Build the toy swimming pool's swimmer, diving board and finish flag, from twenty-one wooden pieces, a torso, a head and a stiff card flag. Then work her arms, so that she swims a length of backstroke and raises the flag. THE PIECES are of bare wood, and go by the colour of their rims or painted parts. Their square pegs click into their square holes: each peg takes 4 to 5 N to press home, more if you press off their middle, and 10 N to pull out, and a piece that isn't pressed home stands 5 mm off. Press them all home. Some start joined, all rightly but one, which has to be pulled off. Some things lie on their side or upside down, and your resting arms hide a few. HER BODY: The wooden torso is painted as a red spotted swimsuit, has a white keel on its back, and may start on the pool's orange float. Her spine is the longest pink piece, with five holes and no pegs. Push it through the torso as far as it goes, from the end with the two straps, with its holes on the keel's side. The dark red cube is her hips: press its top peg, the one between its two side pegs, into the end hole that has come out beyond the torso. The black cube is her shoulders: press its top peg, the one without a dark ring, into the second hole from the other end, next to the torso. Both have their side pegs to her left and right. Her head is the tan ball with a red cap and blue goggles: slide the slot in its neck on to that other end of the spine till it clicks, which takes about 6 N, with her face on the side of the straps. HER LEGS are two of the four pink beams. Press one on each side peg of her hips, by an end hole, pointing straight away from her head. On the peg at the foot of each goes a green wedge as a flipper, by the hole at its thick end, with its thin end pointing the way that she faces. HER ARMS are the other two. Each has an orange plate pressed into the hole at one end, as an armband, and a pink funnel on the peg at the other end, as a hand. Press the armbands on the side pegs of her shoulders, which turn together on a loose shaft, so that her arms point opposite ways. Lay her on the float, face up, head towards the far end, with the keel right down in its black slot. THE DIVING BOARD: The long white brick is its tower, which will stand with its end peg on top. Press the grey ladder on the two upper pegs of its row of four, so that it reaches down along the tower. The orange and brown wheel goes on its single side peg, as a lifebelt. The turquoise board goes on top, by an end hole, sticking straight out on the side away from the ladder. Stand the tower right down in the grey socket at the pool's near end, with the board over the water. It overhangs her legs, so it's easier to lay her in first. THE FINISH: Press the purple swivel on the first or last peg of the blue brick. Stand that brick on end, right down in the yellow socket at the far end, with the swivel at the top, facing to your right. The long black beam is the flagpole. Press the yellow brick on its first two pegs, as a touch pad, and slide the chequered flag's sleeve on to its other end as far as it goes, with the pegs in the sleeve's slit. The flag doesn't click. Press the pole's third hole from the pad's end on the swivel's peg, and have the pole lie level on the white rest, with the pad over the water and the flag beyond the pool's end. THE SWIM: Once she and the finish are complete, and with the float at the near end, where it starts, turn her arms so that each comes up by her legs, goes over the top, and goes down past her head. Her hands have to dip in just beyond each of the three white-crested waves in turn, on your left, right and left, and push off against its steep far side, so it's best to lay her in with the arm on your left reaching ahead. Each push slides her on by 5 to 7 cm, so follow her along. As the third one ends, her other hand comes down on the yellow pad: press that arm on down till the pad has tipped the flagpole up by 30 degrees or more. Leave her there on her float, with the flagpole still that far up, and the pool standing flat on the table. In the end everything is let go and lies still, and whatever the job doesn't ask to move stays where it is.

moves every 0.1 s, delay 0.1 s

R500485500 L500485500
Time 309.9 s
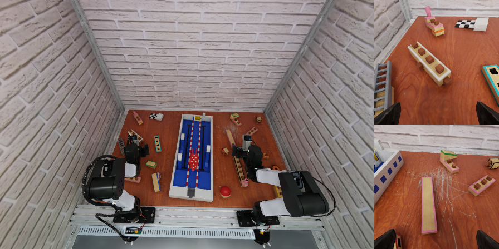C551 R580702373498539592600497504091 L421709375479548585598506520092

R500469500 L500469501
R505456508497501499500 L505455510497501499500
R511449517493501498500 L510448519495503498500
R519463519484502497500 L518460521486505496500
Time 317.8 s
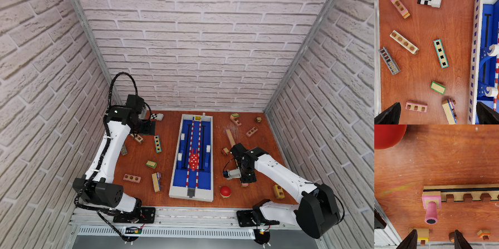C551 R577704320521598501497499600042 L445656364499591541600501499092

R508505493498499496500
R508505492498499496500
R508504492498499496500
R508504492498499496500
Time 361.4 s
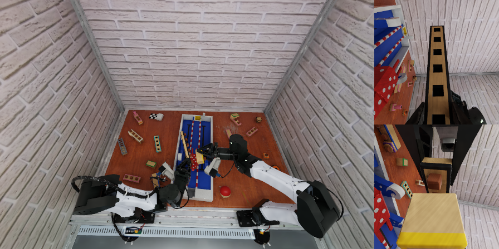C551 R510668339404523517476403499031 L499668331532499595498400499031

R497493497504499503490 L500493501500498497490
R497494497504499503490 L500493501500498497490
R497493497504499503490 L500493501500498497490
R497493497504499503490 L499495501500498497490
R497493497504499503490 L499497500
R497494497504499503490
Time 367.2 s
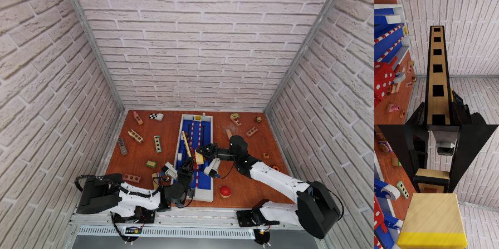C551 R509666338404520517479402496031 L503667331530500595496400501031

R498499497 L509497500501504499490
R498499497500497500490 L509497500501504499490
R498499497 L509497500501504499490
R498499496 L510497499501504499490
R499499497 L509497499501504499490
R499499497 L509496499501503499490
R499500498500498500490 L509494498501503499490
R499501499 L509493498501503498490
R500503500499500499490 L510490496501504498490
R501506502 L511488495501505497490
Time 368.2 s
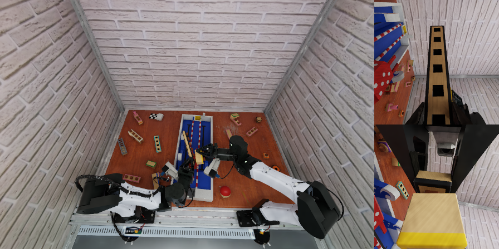C551 R509666338404520517479402496031 L503667331530500595496400501031

R501508503498501498490 L512486494501506496490
R502510504498502497490 L513485494501506495490
R502511505498503497490 L514484494502507494490
R502513506497503496490 L515483494502508493490
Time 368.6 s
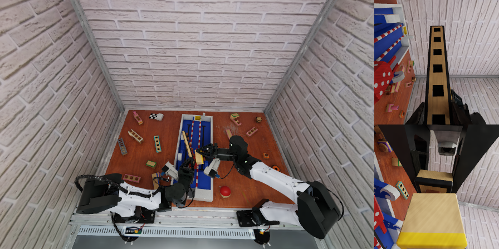C551 R509666338404520517479402496031 L503667331529500596497400501031

R502513505497503496490 L515483494502508493490
R502512505497503496490 L516483494502508492490
R502512505497503496490 L516482494503512493490
R502512505497503496490 L516482494503516493490
R502512505497502497490 L517482495504520491490
R502511504497502497490 L517485495505522491490
R501512504497502497490 L515488495505519488490
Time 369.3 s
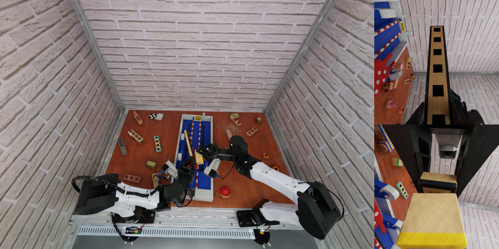C551 R509666338404520518479402496031 L504665332536499593496400501031

R501511503498501497490 L515490494505517485490
R500509502498500497490 L514491494505514483490
R500508501499499498490 L513492495504511483490
R499505499 L512493495503510487490
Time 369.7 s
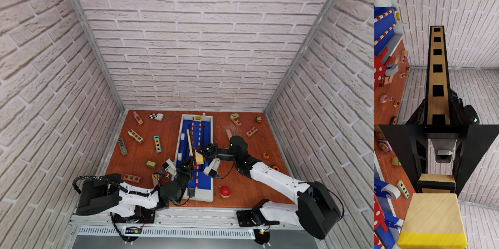C551 R509666338404521518478402497031 L505666332542494591487401499031

R498502498501498499490 L509494496503508491490
R496500494501495500490 L513495494503510494490
R494497490501493501490 L518495493503511496490
R493497486501491501490 L523493490503514497490
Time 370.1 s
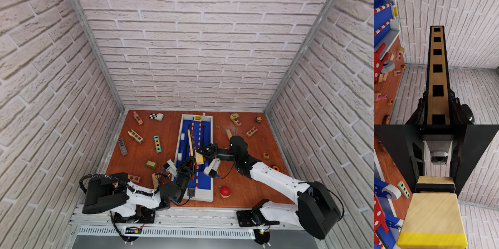C551 R509666338404521518478402497031 L505666332542491590482402499031

R491497484500490502490 L527492488504517498490
R490497481500489502490 L531491486504518498490
R489497479500488502490 L533490484504520498490
R489497478500487502490 L535490482505521498490
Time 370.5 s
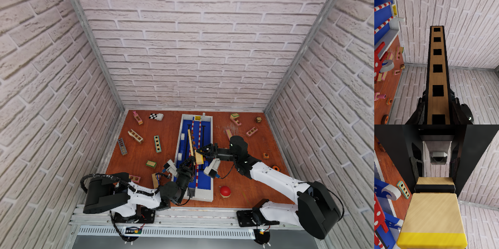C551 R509666338404520518479402497031 L505666332542491590481402499031

R488496476500486502490 L538489481505523498490
R487496475500486502490 L539489480505524498490
R487496474500485502490 L541489479505525499490
R487496473500485502490 L541489478505525499490
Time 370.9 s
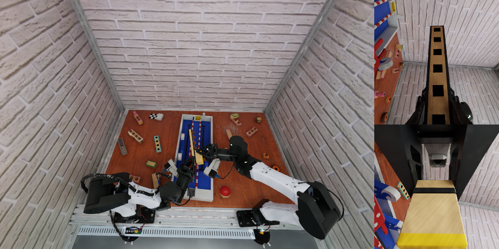C551 R509666338404520517479402497031 L506666332544490589481402498031

R487496474500485502490 L541489478505525499490
R487496474500485502490 L540489478505524499490
R487496474500485502490 L540489478505524499490
R487496474500485502490 L540489478505524499490
R487496474500485502490 L541489478505524499490
R487496474500485502490 L540489478505524499490
R487496474500485502490 L540489478505524499490
R487496474500485502490 L541489478505524499490
R492500484500492501490 L528491485503516499490
R496502493500497500490 L518494490501509499490
R496503494500498500490 L516494491501508499490
R497501497501499500490 L509497495500504499490
R499499500502500500490 L503498499500501499490
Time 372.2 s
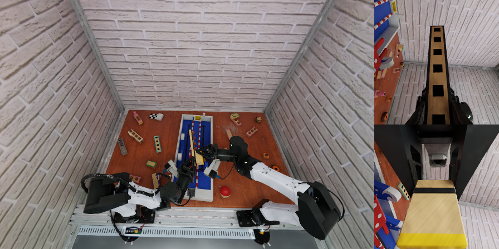C551 R509667337404520517479402498031 L506666331544491589481402499031

R500497502502501501490 L498499502500498500490
R500497502 L498500502
R501496503503501501490 L494501504499496500490
R501495504503502501490 L492502505499495500490
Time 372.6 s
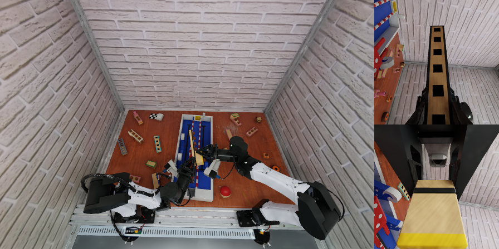C551 R509667337404520517479402498031 L506666331544491589481402499031

R502495505503502501490 L490503506499494500490
R502494505503502501490 L489503506499493500490
R502494505503502501490 L490503505499494500490
R502494505503502501490 L490503505499494500490
R501495504503502501490 L493502503499495500490
R500496503503501501490 L495501502499497500490
R500496502 L498500501500498500490
R500496502 L497500502
R500496502 L497500503
R500496502 L497500503
R500496502 L497500503
R500496502 L497500503
R500496502 L497500503
R500496502 L497500503
R500496502 L497500503
R500496502 L497500503
R500496502 L497500503
R500496502 L497500502
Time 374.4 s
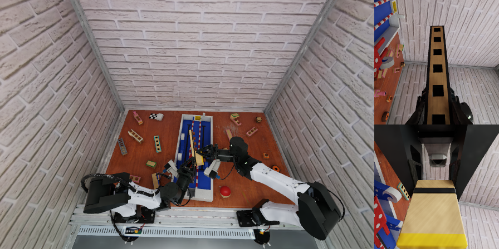C551 R509667337404520517479402498031 L506666331544491589481402499031

R500497502 L498500502
R500497502 L498501502
R500497502 L498501502
R500497502 L498501502
R500497502 L498501502
R500497502 L498501502
R500498502 L498501502
R500498502 L498501502
R500498502 L498501502
R500498502 L498501502
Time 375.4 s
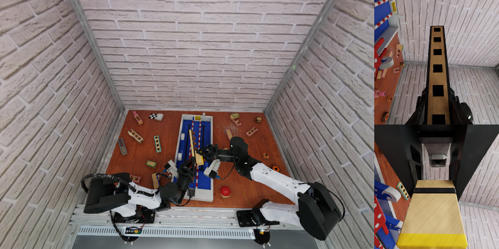C551 R509666337404520518479402497031 L506666331544490589481402498031

R500498502 L498501501
R500498502 L498501501
R500498502 L498501501
R500498501 L498501501
R500502499498499499490 L500500499500500500490
R500507496496498499490 L502498498501502500490
R500507496496498499490 L502498498
R500507496496498499490 L502498498
R500507497496498499490 L502499498501502500517
R500507496496498499490 L502499498501502500517
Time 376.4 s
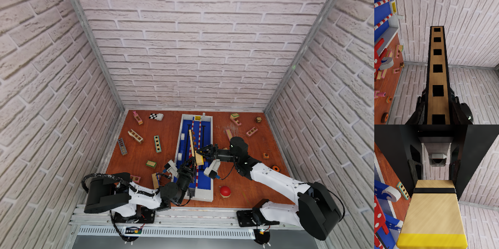C551 R509666337404520518479402497031 L506666331543490590481402498032

R500507497496499499490 L502499498501502500515
R501510495494498498490 L505498497501504500500
R501512493492497497490 L506497496501505500500
R501513492491497497490 L506498496501505500500
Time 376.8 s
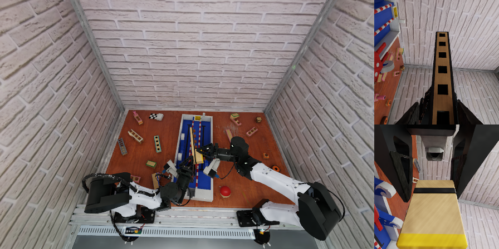C551 R509665339404518521481402493031 L505667332540491591481402498047

R500514492491497497490 L499500479501505500500
R500514492491497497490 L491502462501505501500
R500513492491496497490 L488503461501504501515
R500513491491496497490 L484500474502501501515
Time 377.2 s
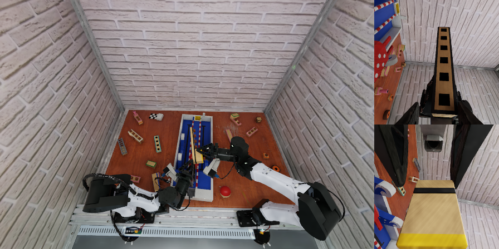C551 R509665339404518521480402493031 L504668323545491589481402500053

R500513491491496497490 L487498490502499501508
R500513491491496497490 L491498496
R500513491491496497490 L495498497
R500513491491496497490 L497499498502502502500
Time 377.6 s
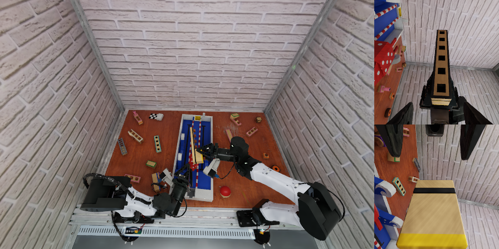C551 R509665339404518521480402493031 L501668322540491591480402499061

R500513491491496497490 L497499509502502504500
R500512492492497497490 L496500521502501506500
R500509494493497498490 L492499546504499516500
R500507496495498499490 L494501562505499526500
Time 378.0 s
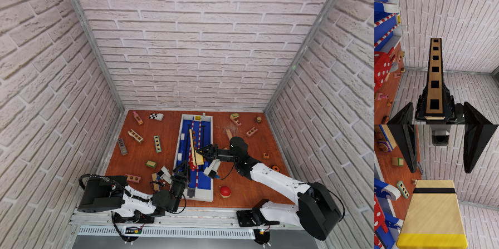C551 R509667337404520518479402497031 L496666330533491594483402497061

R500505497496499499490 L497502564505500537500
R500504499497500499490 L503505557503503545500
R500504499 L505508546499506551500
R500503499 L504509541497507553500
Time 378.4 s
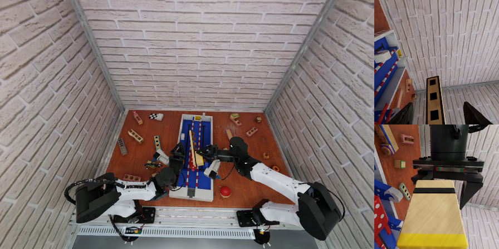C551 R509667337404521517478402498031 L489665353522497598516402493061

R500503499 L500509537493507553500
R500502499 L498511535489507553500
R500502499 L494514533484508553500
R500502499 L491516532480509552500
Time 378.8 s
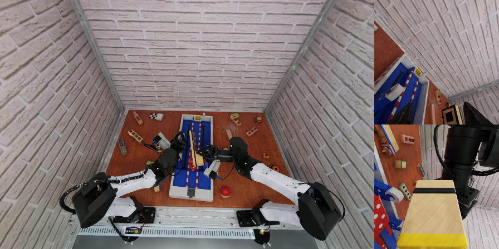C551 R509668337404521517478402498031 L486663368516512598558419501061

L486523532475511550500
L482530533469513548500
L475538536464517543500
L469540539460520537500
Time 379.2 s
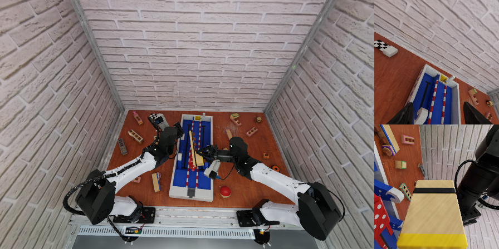C551 R509668337404522517478402499031 L478663384507538592587452513061

L463546542465523527500
L462550542470526519500
L464556541481526512500
L471553546492526507500
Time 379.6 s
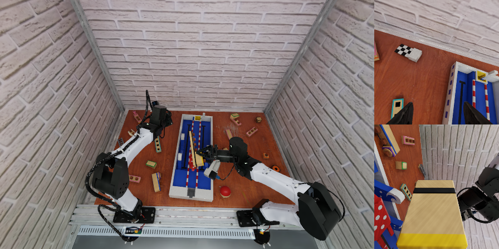C551 R509668337404522517478402500031 L459675404503564577596478514061

L479549551502526504500
L483540560511526502500
L488531566517525501500
L491526569521524501500
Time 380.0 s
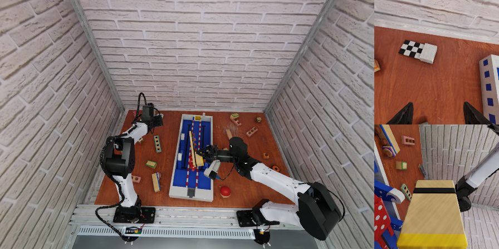C551 R509668337404522517478402500031 L446698419511568572599483501061

L498518561521521501500
L503512553519519501500
L508505540516516501500
L509500533514513500500
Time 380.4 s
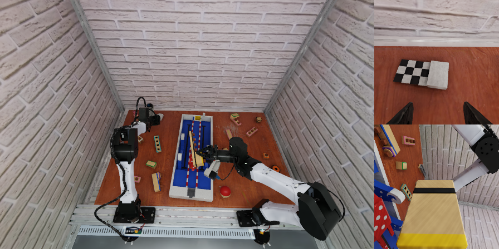C551 R509668337404522517478402500031 L442710436519559578598485487061

L510499523511511500500
L510500517508509499500
L510501512506508499500
L510501510504507499500
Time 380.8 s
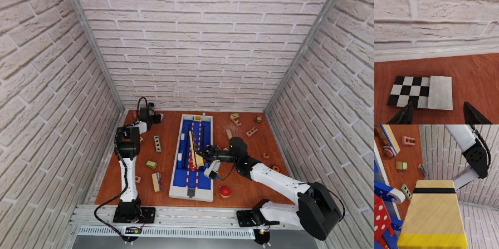C551 R509668337404522517478402500031 L443712441522555581597487482061

L510500508504506499500
L510500507503506499500
L510500505503506499500
L510499504503506499500
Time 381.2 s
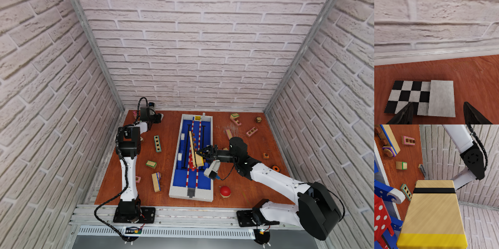C551 R509668337404522517478402500031 L443713443522554581597487482061

L510499502503506499500
L510498502503506499500
L510498502503506498500
L510498501502506498500
L510499501502506499500
L510499501502506499500
L510499501502506498500
L510499501502506498500
L510499501502506498500
L510499501502506498500
L509499501502506499500
L508499501502505499500
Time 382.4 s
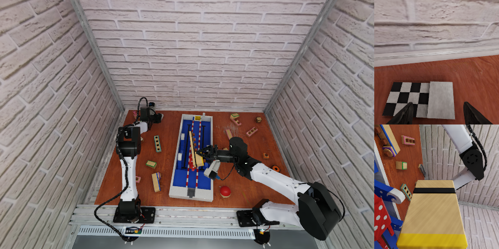C551 R509668337404522517478402500031 L444713443525553581597486480061

L506498501502504499500
L505497502502503500500
L504497502
L503498502
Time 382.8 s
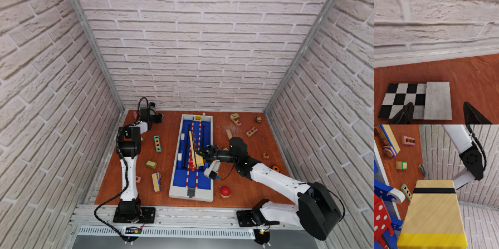C551 R509668337404522517478402500031 L445713443526553581597486478061

L504498501
L504499501
L503499500
L504499500
L504499500
L503499500
L504499500
L504504505
L505508508
L505511510
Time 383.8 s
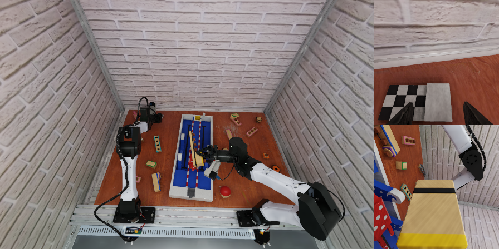C551 R509668337404522517478402500031 L445713445526552581597487478061

L505509506
L505506505
L505503506
L505503507
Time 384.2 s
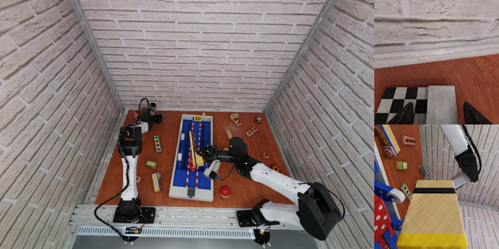C551 R509668337404522517478402500031 L445716447526552581597486478061

L505506506
L505508505
L505507504
L505504503
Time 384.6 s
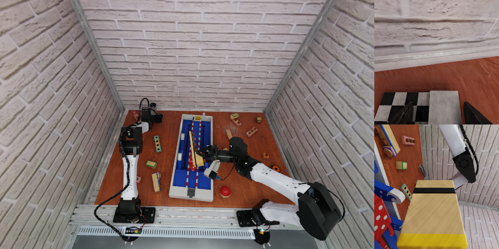C551 R509668337404522517478402500031 L445719448526552581597486478061

L505500502
L505499501
L505500500
L505501500
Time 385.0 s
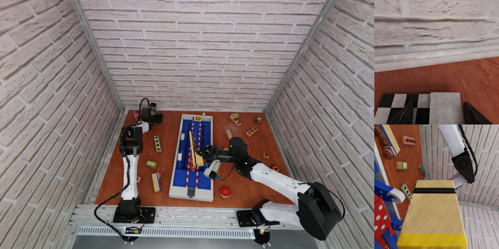C551 R509668337404522517478402500031 L445719449526552581597487478061

L505501500
L505501500
L505501500
L505501500
L505501500
L504500500
L502500500
hold
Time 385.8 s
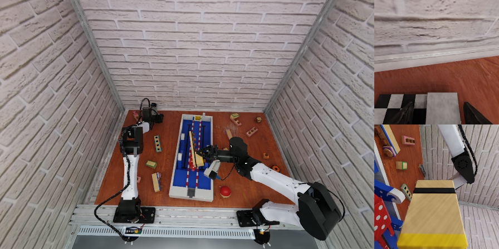C551 R509668337404522517478402500031 L446719449527552581596487477061

hold
hold
L500500500501500500460
L500499500501500501460
L500500500501500501460
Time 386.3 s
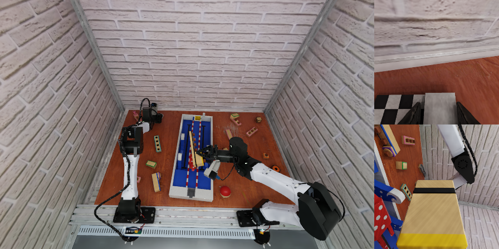C551 R509668337404522517478402500031 L446718449527551582596487477037

L500501499500500500464
L500501499500500500464
L500501499500500500464
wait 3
L500502499
L500502499
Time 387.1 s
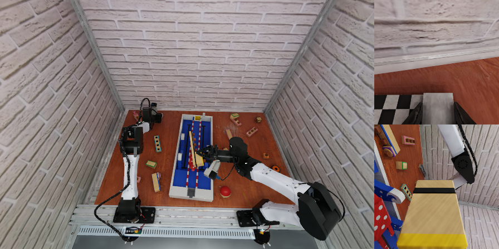C551 R509668337404522517478402500031 L446718449527551582596487477037

L500502499
L500502498
L500503498
L500502498
L500503498
L500503498
L500503498
L500503498
L500503498
L500503498
L500503498
L500503498
L500503498
L500502499
hold
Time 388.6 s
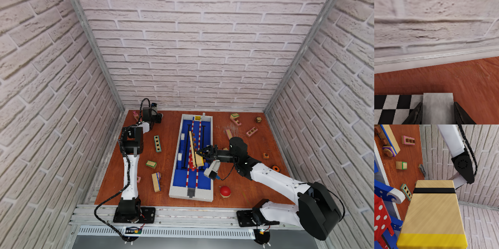C551 R509668337404522517478402500031 L446718449527551582596487477037

hold
R503492502493501500490 L500484498
R507484504486503500490 L500466497
R511476506476505500490 L498451480
R514468507469507501490 L497435464
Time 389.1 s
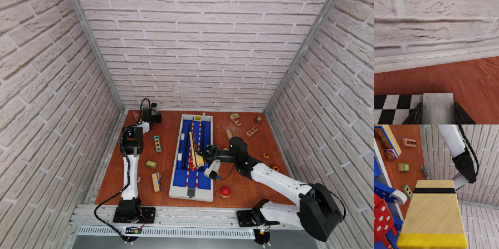C551 R510666337404524517477403508031 L446718447527553580596486477037

R517472507463508501490 L498422450
R517480504459507501490 L500415448505500500490
R517487502457507500490 L504421444505500500490
R517489502456508501490 L507432442504500500490
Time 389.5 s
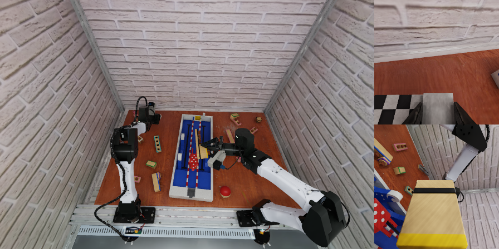C551 R515657340406527519482410539031 L446699430527553581596486477037

R517489501456508502490 L512441439502500498490
R516489501456508502490 L517444438501500495490
R516490501456509503490 L523446438502500490490
R515492501456509503490 L525447438502499486490
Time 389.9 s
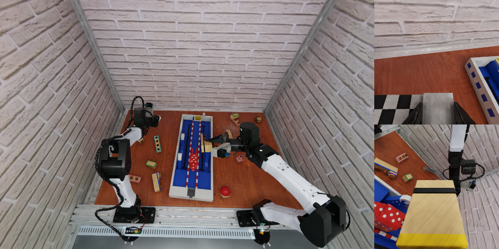C551 R521652342407531519490429569031 L451683410530550581595484475037

R515497502456509504490 L529451438501500480490
R515499502455509504490 L533454439500501476490
R515499503455510505490 L538458439498502470490
R514497502456510505490 L541461440496504465490
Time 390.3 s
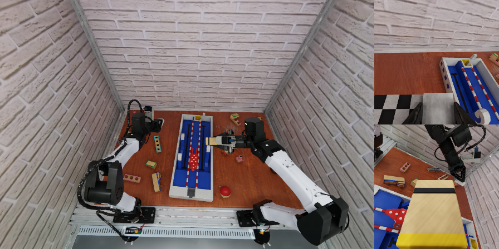C551 R526650343408534518503458591031 L461670391540542581590466473037

R514497502457510506490 L542464443494505462490
R514498502457510507490 L541464447493506460490
R514500502457510507490 L541465452492507459490
R514500502457510508490 L540466454490508458490
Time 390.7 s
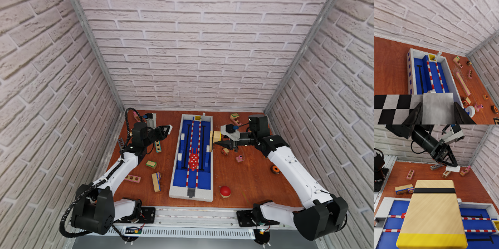C551 R531649345409536518516492598031 L475663373559531575570435472037

R513500502457510508490 L538468457488509459490
R513500501458511509490 L537469458487510460490
R513501501458511510490 L536470460485510461490
R513501501458511510490 L536471460484511461490
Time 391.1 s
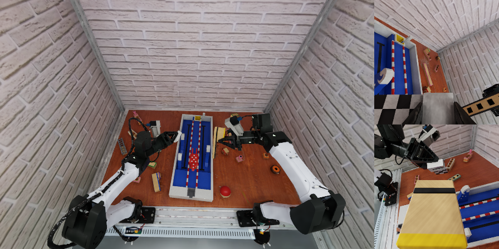C551 R535650347409537518529528592031 L488660360575518563539410479037

R513502503458511511490 L535472460482512462490
R513502503459511511490 L534472460481512463490
R513504503459511512490 L536473457480513465490
R513504503460511512490 L537475455480512466490
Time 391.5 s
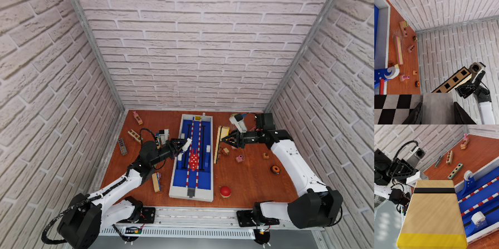C551 R540653348409536518538559571031 L501658346588505547507400497037

R512505503460512513490 L537481452482510470490
R512506503460512513490 L537489451483506474490
R512509503460512514490 L531497453488501481490
R513515503459511515490 L524501457493496486490
